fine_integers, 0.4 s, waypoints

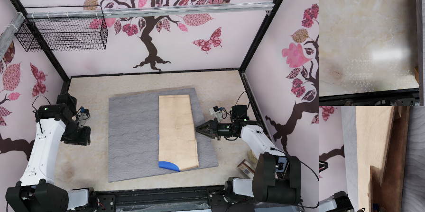R 263 -189 149, 26 88 -40, -1 -41 -91, 15. L 221 312 190, 3 0 -100, -16 -99 0, 41. Camera -97 3 922, 54 -2 -84, -6 -100 -1
26309,-18921,14867,-19831,1786,-2609,1545,22053,31237,19028,31304,-2447,439,4132

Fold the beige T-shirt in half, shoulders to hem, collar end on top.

25113,-21428,16513,-19425,1953,-2198,3558,22055,31237,19007,31303,-2450,455,4190
